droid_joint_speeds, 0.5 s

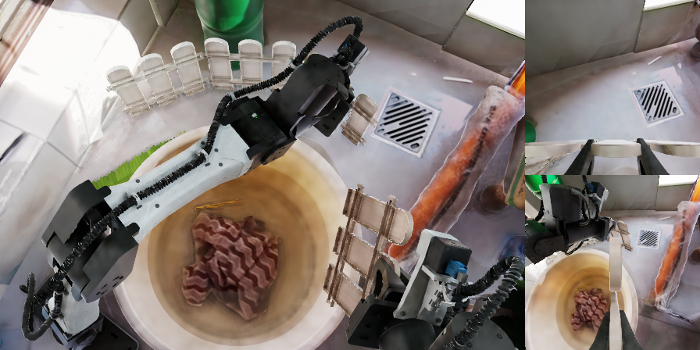R joints 10 78 100 -65 -23 0, 322 -101 369, 60 49 -63, 43 -86 -26, 7. L joints -14 116 95 -19 -6 -5, 559 96 175, 77 -8 -63, -11 -99 0, 38. Camera 198 -18 1016, 19 14 -97, 59 -81 0

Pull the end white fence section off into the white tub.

[0.30, -0.15, -0.39, 0.11, 0.21, 0.35, 1.00, -0.03, -0.05, -0.06, 0.02, 0.08, 0.07, 0.72]
